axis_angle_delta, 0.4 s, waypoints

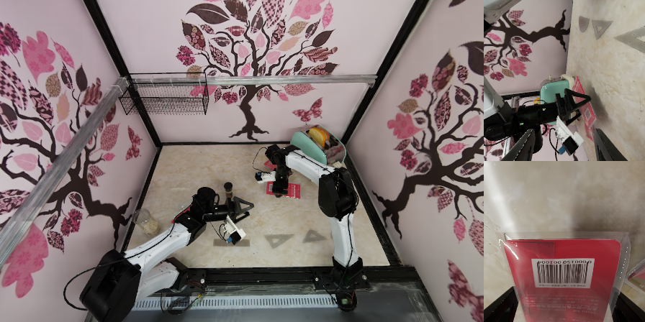R 373 -117 78, -1 -1 -100, 98 -17 -1, 85. L 205 39 195, 20 -94 -27, -6 26 -96, 56. Camera -129 64 881, 64 -1 -76, -2 -100 -1

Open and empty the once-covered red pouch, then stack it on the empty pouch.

right position: -3.2 2.0 2.9; rotation: 0.21 0.10 -0.97 21.2; gripper: 7.8
left position: 0.0 0.0 0.0; rotation: -0.32 -0.94 -0.09 0.1; gripper: 5.6
